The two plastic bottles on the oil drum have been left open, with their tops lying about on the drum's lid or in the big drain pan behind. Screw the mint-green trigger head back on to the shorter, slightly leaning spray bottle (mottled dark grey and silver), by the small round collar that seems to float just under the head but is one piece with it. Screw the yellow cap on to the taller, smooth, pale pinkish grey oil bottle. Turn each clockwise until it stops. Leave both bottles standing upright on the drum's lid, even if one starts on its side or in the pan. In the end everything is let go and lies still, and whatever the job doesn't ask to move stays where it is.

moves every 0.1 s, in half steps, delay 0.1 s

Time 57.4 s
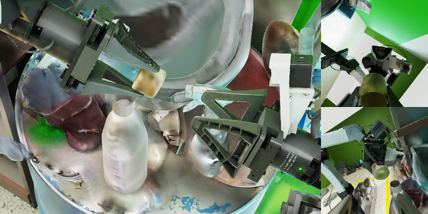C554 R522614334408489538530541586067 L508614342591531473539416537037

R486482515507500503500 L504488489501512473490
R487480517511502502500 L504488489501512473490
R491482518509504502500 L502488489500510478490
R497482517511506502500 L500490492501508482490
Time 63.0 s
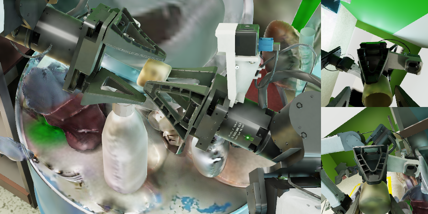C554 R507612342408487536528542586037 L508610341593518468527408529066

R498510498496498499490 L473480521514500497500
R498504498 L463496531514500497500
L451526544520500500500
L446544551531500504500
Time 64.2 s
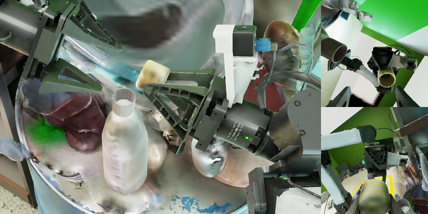C554 R507613342407488536528544585037 L493619350593527475535414537066

L466586516441482523507
L468582512441484523507
L468582512441484523500
L467582508439484522506
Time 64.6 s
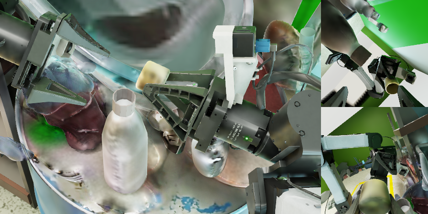C554 R507613342407488536528544585037 L489628352593529476538429559076

L467580506439484522500
L466580504439484522506
L468578502439484522500
L469580500437484522506
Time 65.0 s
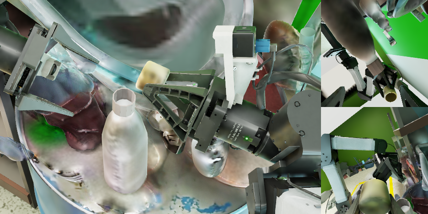C554 R507613342407488536528544585037 L484637355592531477537448577084

L471580499437484522500
L473582497437484520505
L477582494435484520500
L493574487440484517500
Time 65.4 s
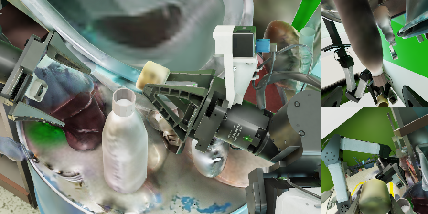C554 R507613342407488536528544585037 L481646357592532476533471590090

L509564482447486512500
L516552479451488509500
L519542480454490507500
L517534481462492505500
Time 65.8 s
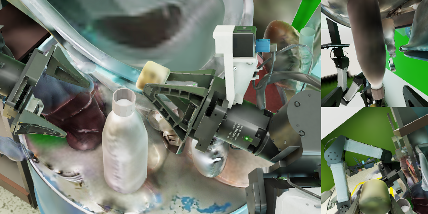C554 R507613342408488536528544585037 L482653356591533477529486595090

L515528481468492502500
L515526481474494501500
L517524481478494500500
L519522480480496502500
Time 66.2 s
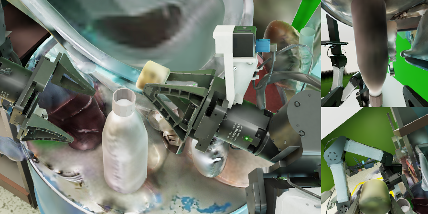C554 R507613342408488536528544585037 L485655355592532477527492596090

L516518479480496502500
L513512481482496501500
L507508482484496501500
L503504485486496501500
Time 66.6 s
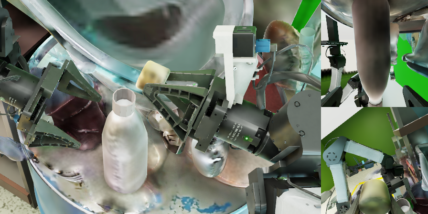C554 R507613342408488536528544585037 L487657354592532476526496596090

L502502487488496500500
L502502487490498500500
L502504487492498500500
L502502489494498501500
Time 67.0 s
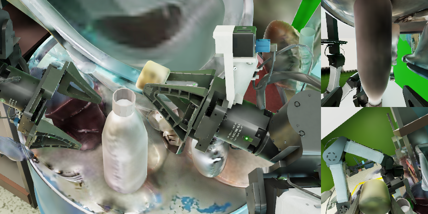C554 R507613342408488536528544585037 L487658353592531476525499597090

L501500494
hold
hold
hold
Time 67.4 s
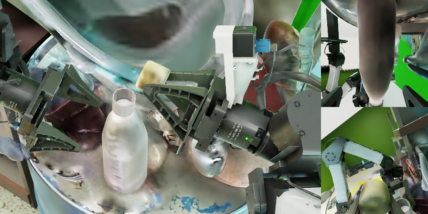C554 R507613342408488536528544585037 L487658353592531476525501597090

hold
L521508494
L543516488
L559516481494500499500
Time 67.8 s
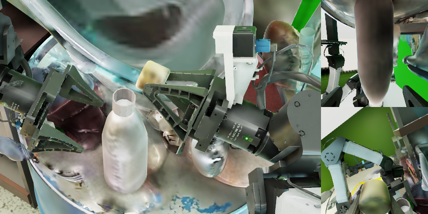C554 R507613342408488536528544585037 L490660353592532477526494596090

L561514478484498501500
L556516481480496504500
L550520483479494506500
L538520487477492508500
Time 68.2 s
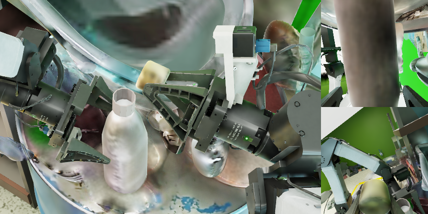C554 R507613342408488536528544585037 L501663351592532478527488595090

L528520489478492510500
L517516493480492512500
L511514496486494511500
L504512499491494508500
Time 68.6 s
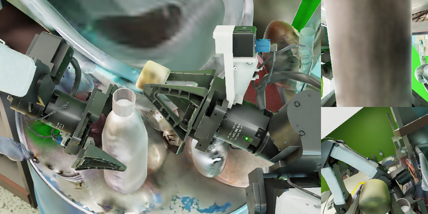C554 R507613342408488536528544585037 L505665349592532477526496597090

L502510502495496507500
L500504500494498503500
L502496498498500498500
L502496500498500498460
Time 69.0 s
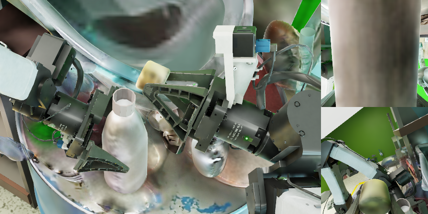C554 R507613342408488536528544585037 L505665349592532477525499597090

L502496500500500498460
L500498498498500500460
L500498498498500500460
L500498500500502500460
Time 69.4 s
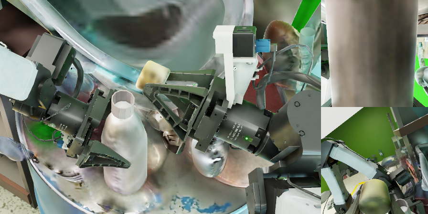C554 R507613342408488536528544585037 L506665349592531477524499597075

hold
hold
L506478511503502495490
L512458520506502491490
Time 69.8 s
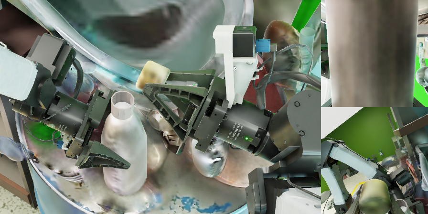C554 R507613342408488536528544585037 L505665348592532476525500597075

L512442520508502488490
L512428520510502488490
L511432516510502486490
L511444516510502486490
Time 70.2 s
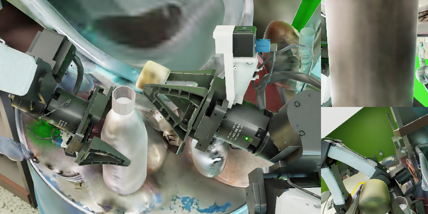C554 R507613342408488536528544585037 L506661349592532477525500597075

L509458515508502488490
L508462513506504489490
L508462513508504488490
L511464514510504488490
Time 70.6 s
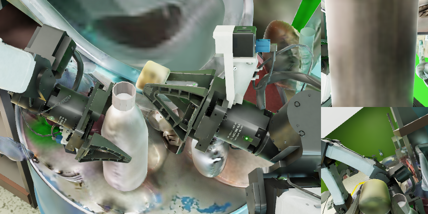C554 R507613342408488536528544585037 L506660349592532476525501597075

L508468513510504488490
L505476505506502491490
L503484504505502493490
L502492500
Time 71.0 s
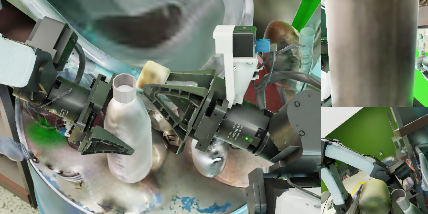C554 R507613342408488536528544585037 L507656350593528477526496597075

hold
hold
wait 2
R498498498507496493490 L500504502501498506490
R493494497514494485490 L501506504502498512490
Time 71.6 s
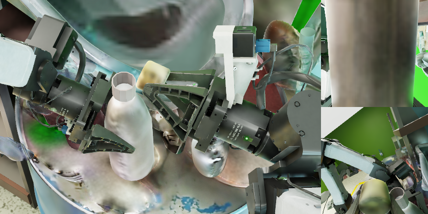C554 R507614342408489536528544585037 L507655350593528476526495596075

R491486494521490480490 L499510506505496517490
R488464490536488477490 L500512508506496521490
R488450492549486470490 L499510506509496525490
R487452498555484465490 L501506506509496527490
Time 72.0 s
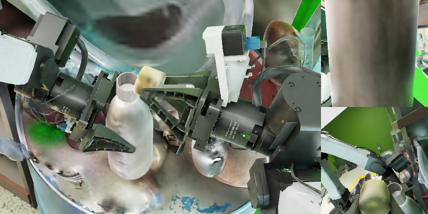C554 R506617344406500534531543585037 L507656351591534477526496597075

R490458510560486460490 L501502506511496528490
R491464518564488460490 L500502508512496530490
R491466516565484457490 L496504511510494531490
R493470516563484458490 L494506513512494530490
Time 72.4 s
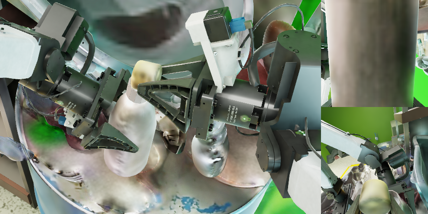C554 R505616345406516529533525591037 L508654350586546479527495596075

R497472517565482457490 L492506514512494530490
R501472516563480456490 L490506514512494530490
R505472515561478456490 L489508516514494530490
R509474515559478456490 L487510519514494530490
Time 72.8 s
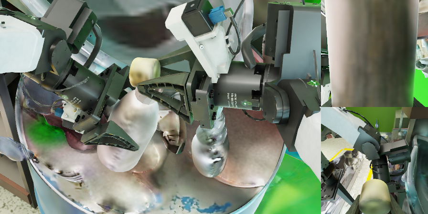C554 R506616347409533525528501596037 L508654351581556482527493596075

R513474516557476457490 L485512519514496530490
R520476519553476456490 L483512519514496530490
R526478522551476456490 L481512520516496530490
R533480522549476456490 L479512520516496530490
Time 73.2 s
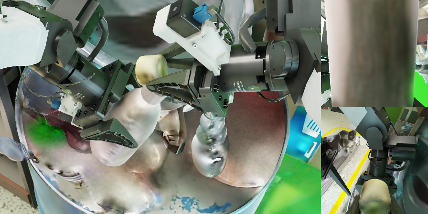C554 R508615348416550523514480597037 L507654352574565484527492596075

R536482520545474457490 L479510518514496530490
R539482521541474456490 L479506520514494530490
R543486522539474456490 L481502520511494528490
R543488524537474457490 L481498518509492529490
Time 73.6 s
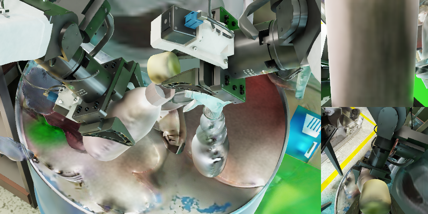C554 R513614349427565521495464593037 L506654353567573487528492596075

R534490520529482470490 L483500515508492523490
R532492518525484473490 L486500513508494521490
R529492513518486476490 L486500511506494519490
R527490513518486476490 L488496510505494517490
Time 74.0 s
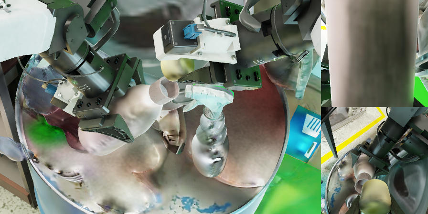C554 R518615351437574522479456587037 L506653353563577488528492596075

R523490512515488483490 L488498512505494515490
R520490510513488483490 L488496512505494517490
R517490513513488481490 L488494512505494517490
R517492515514486479490 L490492514507494517490
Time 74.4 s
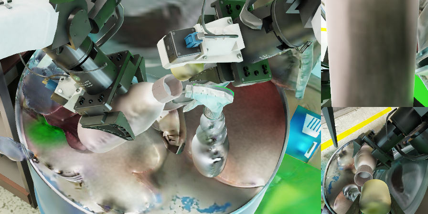C554 R521616353444580522468454583037 L506650353561578488529492595075

R512492510513488481490 L488496514507494517490
R507490505508490488490 L488502512505494515490
R502486502505494495490 L486508513505494515490
R496486501 L484510513503494514490
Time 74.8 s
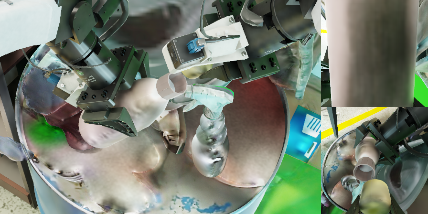C554 R523616354450583524461454580037 L507649353560579489530491595075

R494486501 L484510511503494514490
R492486500 L486510511503494514490
R494488499 L488512510502494512490
R494492499 L489510508502496510490
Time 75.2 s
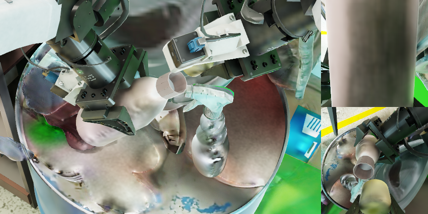C554 R523615354450583524460453579037 L506649354557581491528491595075

R496496499 L493508505501498506490
R496498499 L496506503
R496498499 L500506502
R496498499 L500504500
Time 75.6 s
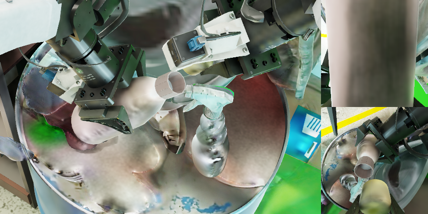C554 R523615354450583524460453579037 L505649355555583492528490596075

L502504500
L502504500
hold
hold
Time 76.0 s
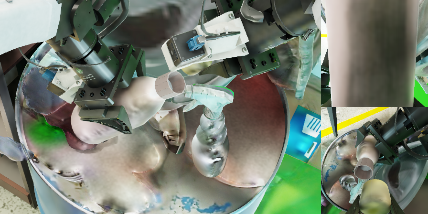C554 R522615354449583524460453579037 L505649355555583492528491596075

hold
hold
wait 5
R494512481504494501490
R487522462507488503490
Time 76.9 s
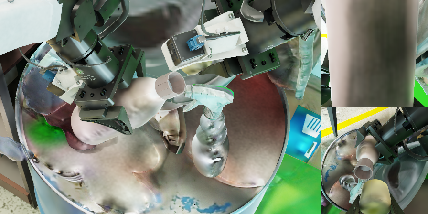C554 R522615354449583524460453579037 L505650355555583492528491596075

R486530456506484501490
R487520462510486500490
R490518479510490498490
R492522489507494497490
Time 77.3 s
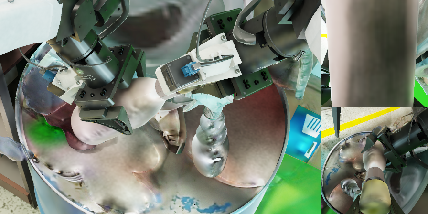C554 R520620349447582522455451575037 L505650355555583492528491596075

R491530498505494495490 L502496498500500498490
R489536494499494496490 L504494497499500496490
R489534494497494496490 L506492497499500494490
R491534496 L506490497
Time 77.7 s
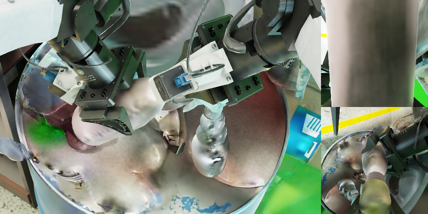C554 R518623350448582523453450573037 L505650354556582491528491596075

R493536495 L504490497499500496490
R495532495 L502492498
R497532493493498497490 L502488500501500496490
R497536493493498497490 L504482499503502493490
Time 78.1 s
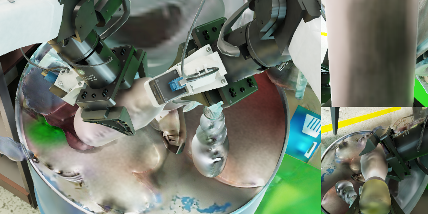C554 R517624351448582523452449572037 L506649354556582491528492596075

R493542493491496496490 L506478499502502491490
R492544491491496496490 L509474496504502489490
R494542491491496496490 L511474496502502489490
R494542489489498496490 L511474494502504487490
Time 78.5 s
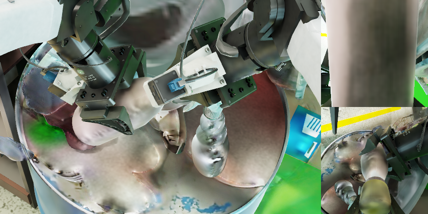C554 R517624351448582524452449571037 L505650355555583492527491596075

R494540489489498496490 L513472493502504487490
R494540489489498496490 L513472493502504487490
R494540489489498496490 L513472493502504487490
R494540489489498496490 L513472493502504487490
R494540489489498496490 L513472493502504487490
R494540489489498496490 L513474493502504487490
R495540487480512500490 L513474493502504487490
R495540487472526503490 L511474494502504487490
R497540486463536507490 L511476494502504489490
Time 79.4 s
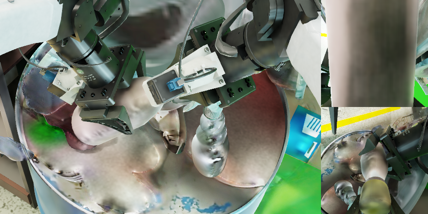C554 R517624351448582524455450574037 L505650355556582491527492596075

R497542484459544508490 L509478494502504491490
R497544484457548510490 L509478494502504491490
R497542484455550510490 L509478494502504491490
R499542484453550511490 L509478494502502491490
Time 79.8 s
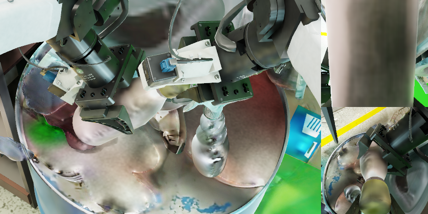C554 R517624351447582524475458588037 L505649355556582491527492596075

R499542484453550511490 L509480494502502491490
R499542484453550511490 L509480494503502493490
R499542484453552511490 L509480494503502493490
R499542484453552511490 L509482492501502494490
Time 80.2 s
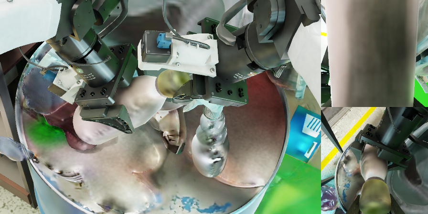C554 R517624351447582524499471596037 L505649355557582492527491596075

R499542484453552511490 L509482492501502494490
R499540484453552511490 L509482492501502494490
R499540484453552511490 L509482492501502494490
R499540486455550508490 L509486492499502494490
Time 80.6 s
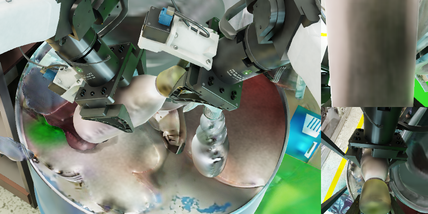C554 R516624350447581523525489596037 L505648355557582493528489596075

R501540486455550508490 L507488493499502494490
R502542487457550508490 L507490493
R502540487457550508490 L507492495
R504540487457550508490 L505494495
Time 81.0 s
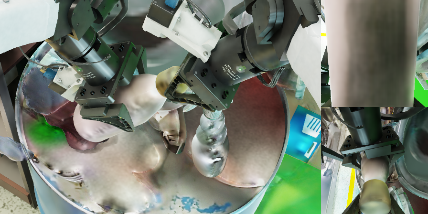C554 R516624349446581523547507588037 L505647355558581493528489595075

R504540489457552508490 L505496495
R504540489455552508490 L505496495
R502540489455552508490 L505496495
R502538489457554508490 L503496495
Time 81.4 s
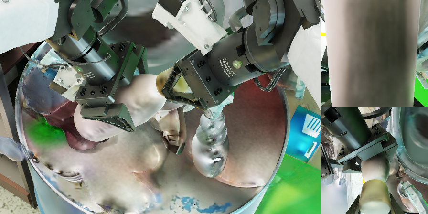C554 R516624349446581522565523573037 L506647355558581493528488595075

R504538491455554508490 L504498497
R502540491455554508490 L504498497
R503540493457552508490 L504498497
R503542493456552506490 L504498497
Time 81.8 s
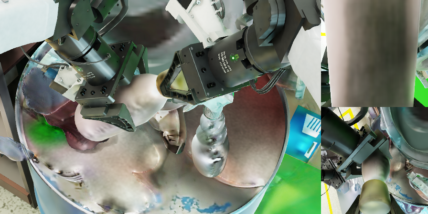C554 R516623348445581522577538550037 L506647355558581493528488595075

R503540493456552506490
R505538493456554506490
R503540495456554506490
R503542495456554506490
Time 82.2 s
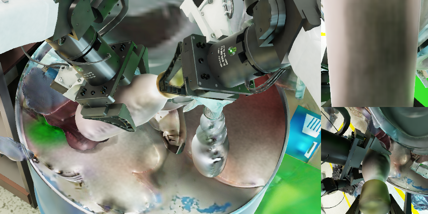C554 R515623348445580523583550525037 L506647355559581493529488595075

R503542495456554506490
R504542497454554507490
R504542497454556507490
R506540499454556505490
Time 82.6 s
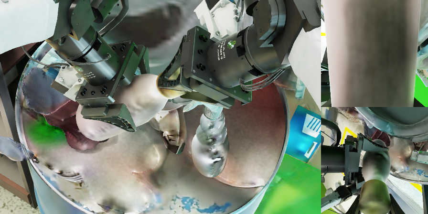C554 R515623348444580523582558498037 L506647354559580492530487595075

R506540499454558505490
R506538499452558505490 L500502500496496501490
R508536499452560505490 L498502500496496501490
R500500500500500500490 L498502500496496501490
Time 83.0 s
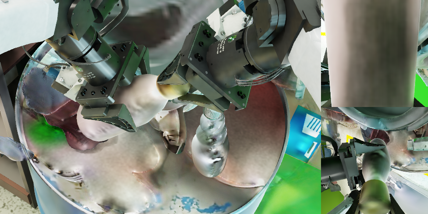C554 R515622347445580523577559478037 L506646354560580491531488594075

R500500500500500500490 L499502504498494502490
R502502500 L497504507498494502490
R502506502 L498508509499494504490
R500508502 L498510509499494504490
